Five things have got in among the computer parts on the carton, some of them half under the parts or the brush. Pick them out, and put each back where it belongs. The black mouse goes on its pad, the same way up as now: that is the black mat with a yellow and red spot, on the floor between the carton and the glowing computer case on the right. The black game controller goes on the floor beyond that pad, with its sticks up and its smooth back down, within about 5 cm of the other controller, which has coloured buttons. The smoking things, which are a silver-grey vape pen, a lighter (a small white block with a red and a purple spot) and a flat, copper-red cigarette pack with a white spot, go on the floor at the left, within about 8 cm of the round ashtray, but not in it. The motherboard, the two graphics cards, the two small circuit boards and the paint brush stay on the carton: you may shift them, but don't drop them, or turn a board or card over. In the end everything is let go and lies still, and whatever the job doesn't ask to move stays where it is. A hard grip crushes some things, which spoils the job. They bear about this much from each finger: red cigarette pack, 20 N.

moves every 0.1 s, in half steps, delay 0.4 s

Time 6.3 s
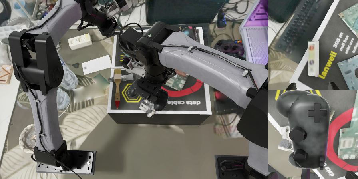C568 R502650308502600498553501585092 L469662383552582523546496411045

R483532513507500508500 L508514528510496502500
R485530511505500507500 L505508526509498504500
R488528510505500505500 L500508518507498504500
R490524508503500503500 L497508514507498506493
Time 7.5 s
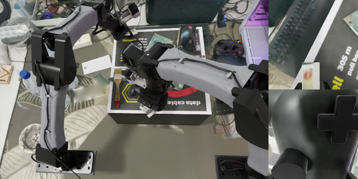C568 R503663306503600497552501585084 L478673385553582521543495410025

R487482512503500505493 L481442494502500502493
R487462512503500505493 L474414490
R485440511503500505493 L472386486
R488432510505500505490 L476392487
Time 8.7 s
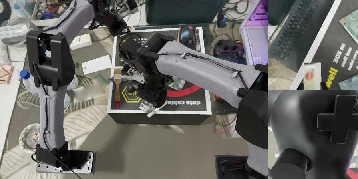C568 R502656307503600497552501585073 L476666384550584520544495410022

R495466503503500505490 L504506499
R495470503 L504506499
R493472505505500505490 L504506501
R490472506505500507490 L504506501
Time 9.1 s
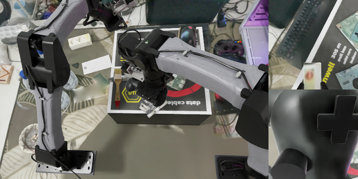C568 R502652307503600497552501585073 L474658385551583523544498410022

R490474506505500507490 L504506501
R493476505505500505490 L504506501
R495482503 L504508501
R498486500 L502508500
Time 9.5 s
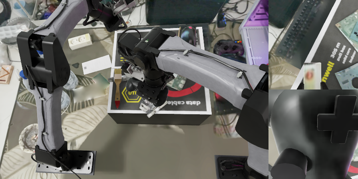C568 R502652307503600497552501585073 L474658384551583523544498410022

R498488500 L502508500
R498490500 L502508500
R498490500 L502508500
R498492500 L502508500
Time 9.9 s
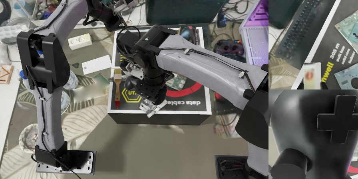C568 R502650308502600498552501585073 L474658384551583523544498410022

R500492500 L502508500
R500492502 L502508500
R500494502 L502508500
L500508500
L500506502
L500508502
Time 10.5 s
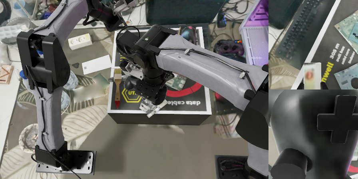C568 R501649307502600498552500585073 L474658384551583523544498410022

L502506500
L500506500
L500506502
L500506502
L500506500
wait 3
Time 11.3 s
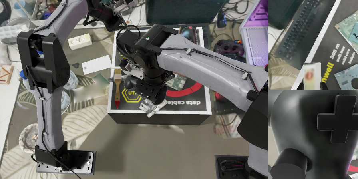C568 R501648307501600499552500585073 L474658384551583523544498410022

R519494508 L487478483497494503490
R539488517 L475456466492488507490
R545488518 L470450461492488507490
R557492519502494502490 L455436443492484510490
R562502516499488504490 L442428430491482512490
R560510515501482504490 L431430421491478514490
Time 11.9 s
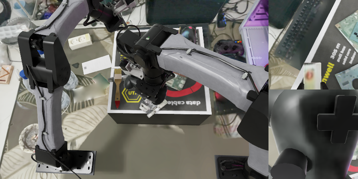C568 R502648308501600499552500585073 L474659384551583522544497410022

R552512524504478511490 L424442420491476514490
R545512526507476514490 L418456416488476516490
R541512529507474516490 L420466417488476516490
R536512531508474518490 L420470417488476516490
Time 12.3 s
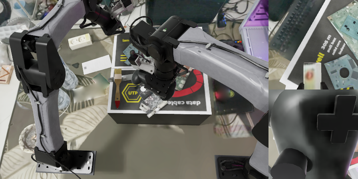C568 R510644310500600500552500586073 L471656377549585519547493412022

R534514532508472520490 L421472415488474516490
R533516528506472520490 L423474415490476516490
R530514529505472522490 L423476413490474516490
R528514529505472522490 L421478411491474514490
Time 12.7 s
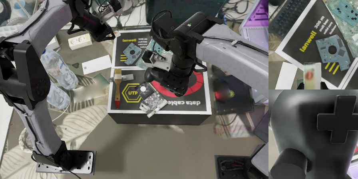C568 R520644313497600503545498589073 L462652366543588519555491417022

R526514528505472522490 L423482413491474514490
R528516529507472522490 L423484413491474514490
R528516529507474522490 L423488411491474514490
R527516526507474522490 L426490410491474514490
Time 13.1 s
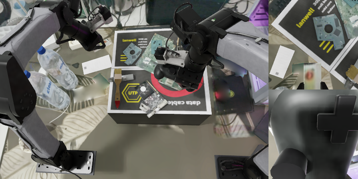C568 R529644317491599505537498593073 L453651355538591518562490422022

R526516528508474520490 L424492407491474514490
R526516528506474520490 L424494407491474514490
R526516528506474520490 L426496408489474514490
R526518528506476520490 L425500405489472514490
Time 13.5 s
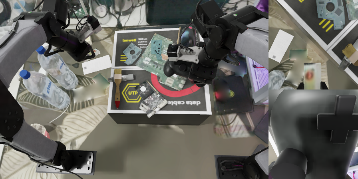C568 R537645321486599507530498595073 L444650344533593519570490429022

R527520526506476520490 L425502404489472514490
R525524526504476519490 L427504402489472514490
R527528526502476519490 L429504402491472512490
R526532528502476517490 L432508401491472512490
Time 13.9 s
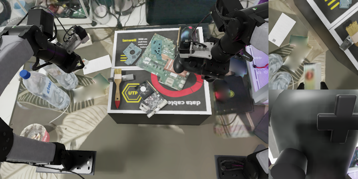C568 R545645325481598508523496597073 L434650334528594520578491438021

R524534530500478516490 L432510401491472512490
R526538532498480516490 L434512401491472512490
R527536537498482516490 L434512401492472510490
R526532539500482516490 L438514400492474510490
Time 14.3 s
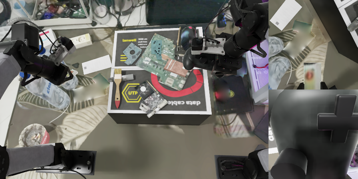C568 R552644328477597510516494599073 L424651323523595522585492448021

R526530539501482515490 L440516401492476510490
R526532539501484515490 L442520399492478510490
R525536536499484514490 L444520402492478508490
R528538533497486514490 L448522400492478508490
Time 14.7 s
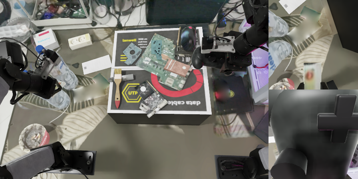C568 R560647332475596509511494599073 L414652312517595526593494463021

R528540531495488511490 L450522403492480507490
R526540528495488511490 L458524405493482505490
R527542526493490511490 L461526407495482503490
R529546525492490510490 L467526411498482502490
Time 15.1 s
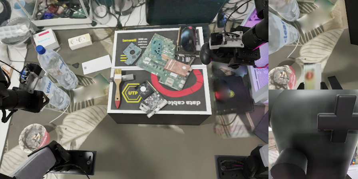C568 R567648337475596510506491599073 L403654301510595529598497479021

R530548523490492508490 L471524418500482500490
R531552519488494508490 L471524426504484501490
R531554515487494505490 L470526430506484501490
R533554516487496503490 L469528436506484499490
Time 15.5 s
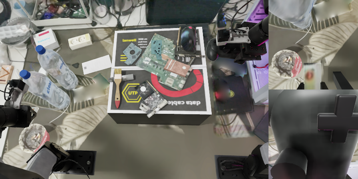C568 R573651343475596511503489599073 L392657289501595530600500497021

R534558514485496501490 L464532439508482502490
R536562514485498501490 L459532444508482502490
R534564514485498501490 L461532446509482504490
R534568512484498498490 L456534449509480504490
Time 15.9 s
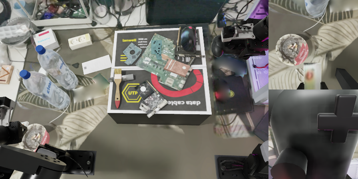C568 R579653348476596511502489599073 L384660276496595531599500514021

R534570512484500498490 L454536449511478507490
R532570511484500498490 L455536451511476507490
R530574511484502497490 L455540455511474507490
R530578511482502496490 L452544459511474507490
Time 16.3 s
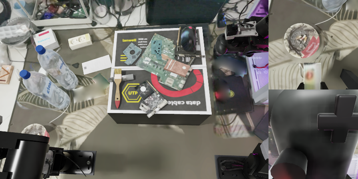C568 R585657353480597510502490599073 L375665266491594533596499529021

R528578510484502497490 L455544461509474504490
R526582510485504495490 L455550463509472504490
R527586508483506494490 L454554467509470506490
R526584512485506493490 L454554469509470506490
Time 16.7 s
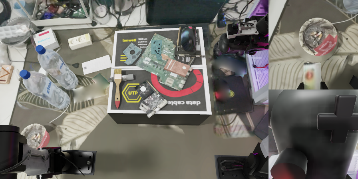C568 R590663358485598509503491600073 L366672257483592536590499544021

R524588513487508493490 L460562477507478506490
R518592510485508493490 L465570484505486503490
R518592512488508491490 L470572489503492503490
R515594516490508492490 L477576495502494502490
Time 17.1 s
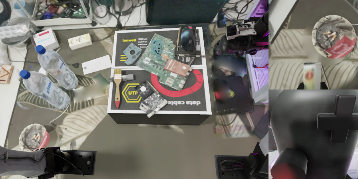C568 R593669361491599506503494600073 L359681251478590537584498555021

R512596511491508494490 L476574497501494506490
R507596514493506496490 L478572499501494506490
R501602515494504499490 L483574502501494506490
R498608516 L487576503501496506490
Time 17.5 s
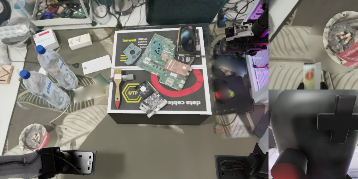C568 R597676364497600503507498600073 L354694249477590538580495559021

R496600509493500503490 L489558504499496506490
R494600507495500503490 L489546502
R493598505 L485532501499498506490
R491594504 L488530499
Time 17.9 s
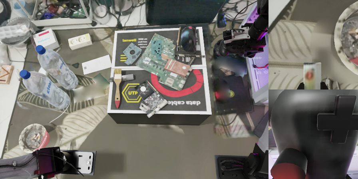C568 R599684366501600501509499600073 L352708248476590537579496561021

R490584500495500503490 L494518501
R491580496493500503490 L496514501
R491574496495500503490 L498512502
R493574496495500503490 L502516502
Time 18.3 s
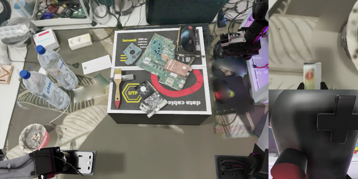C568 R600693368502600501510499600073 L352716248474589537579497561021

R492574492495500505490 L505516503
R492574488493500505490 L505512503
R490574488493500505490 L503512503
R490572488493500505490 L503512503
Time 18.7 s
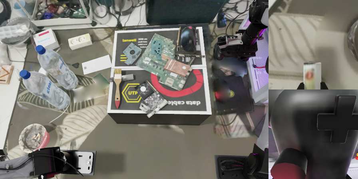C568 R599697369502600501510498600073 L350719248473589537579499561021

R490570488493500505490 L505510503
R490564488493500505490 L507506504
R490558490495500505490 L507502504
R490554488495500505490 L507500504
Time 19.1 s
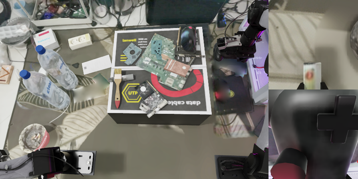C568 R599700370502600501510498600073 L350722248473589537579499561021

R490554488495500505490 L507500504
R491554486493500505490 L509502504
R489554483493500505490 L509502504
R489548483493500505490 L509502504
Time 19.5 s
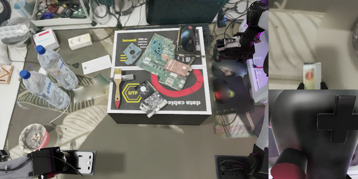C568 R599702370502600501510498599073 L350723248472589537579500561022

R490532488495500505490 L509500504
R493514492 L507500504
R493504496 L506500501
R495502497 L506500501
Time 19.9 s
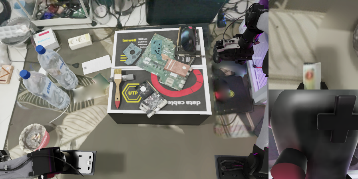C568 R599706369502600500510499599073 L350723248472589537579499562022

R495502495 L506500501
R497502495 L506500499
R497502495 L504500501
R499502496 L504500501
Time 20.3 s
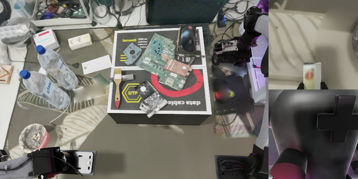C568 R599709369501600499510501599073 L350723248472589537579499562022

R499502494 L504500501
R499502494 L504500499
R501502496 L504500499
R500498498
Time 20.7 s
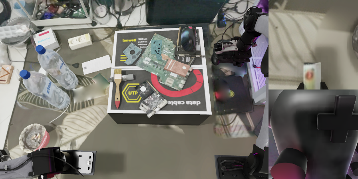C568 R598709369500600500510500599073 L350723248472589537578499562021

hold
hold
hold
hold
R502514509502498498506 L498504500500500502506
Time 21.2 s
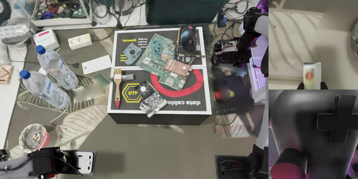C568 R598709368500600499510501599073 L351723249473589537578498562021

R503528515507498497500 L498510500
R503542513507498497500 L498510498500500502514
R504552511 L498510498500500502512
R501552504502498498500 L498508498500500502508
R502550500 L497506497
R500540498500498500500 L497476497
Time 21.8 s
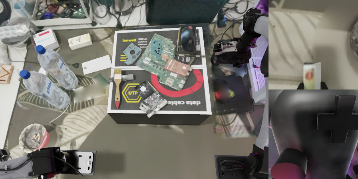C568 R598710369500600499510501599073 L351723249474589537578498562024

R502530502 L496446499
R501520504 L492442498
R501514504500500498500 L488420497498508502500
R502510502 L492414498498514498500
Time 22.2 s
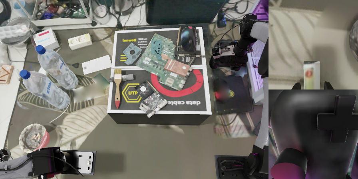C568 R598718368500600499510501599073 L351723249474589537578497562033

R502508502 L500432500499514496500
R502506502 L505426507499524494500
R501506504 L513426513500530492500
R501506504 L515420516500534490500
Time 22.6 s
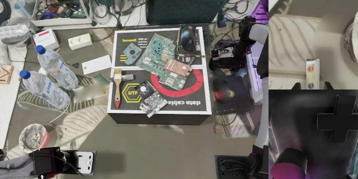C568 R598720367500600499510501599073 L351716249474589537579498561033

R501506504 L510436512499528494500
R501504504 L515446516499526494500
R502504502 L522456519500524492500
R502504502 L518452518499524494500
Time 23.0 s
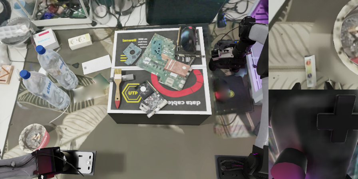C568 R598720367500600498510502599073 L352706249480590539584495554033

R502504502 L507452514498520498500
R502504502 L502456509498518500500
R502504500 L504460509498516500500
R502504498 L503462507498514502500
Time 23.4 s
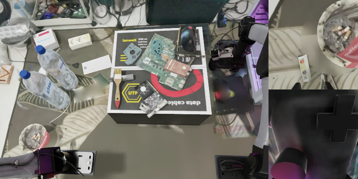C568 R598721367500600498510501599073 L355700252488590541589491545033

R502502498 L501462506498514502500
R502504498 L499462506498514502500
R502502500 L495466503498512502500
L494472501497510503500
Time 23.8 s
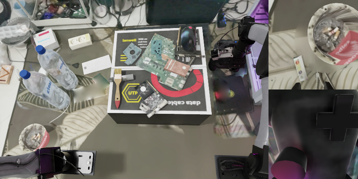C568 R598721368501600499510501599073 L356697254493590542592489538033

L492476498497506503500
L492476498497506505500
L490476498497506505500
L490476498497506505500
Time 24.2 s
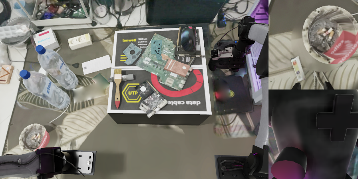C568 R598721368501600499510501599073 L358695255496590543593488535033

L490480498497504503500
L494490499
hold
hold
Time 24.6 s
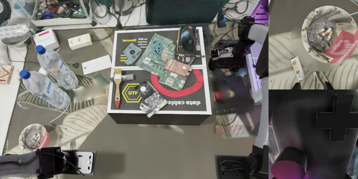C568 R598721368501600499510501599073 L358693255496590542594489533033

hold
hold
hold
hold
